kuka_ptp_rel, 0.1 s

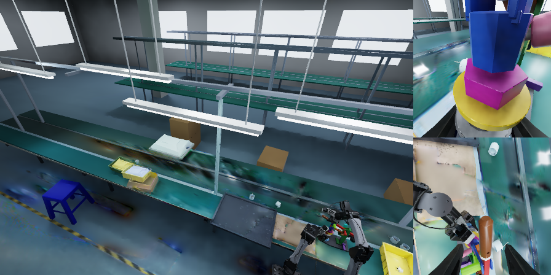R joints 9 105 124 -79 -16 -67, 407 -84 315, 42 36 -83, 91 -24 35, 55. L joints -30 130 58 60 31 5, 422 -140 75, 47 -87 -18, -88 -47 1, 60. Camera -861 589 1754, 80 25 -54, 30 -95 0

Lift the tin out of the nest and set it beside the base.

R: GRIP(55.7)
L: PTP_REL {A1 -0.05, A2 0.03, A3 0.05, A4 -0.04, A5 -0.05, A6 0.00}
L: GRIP(18.8)
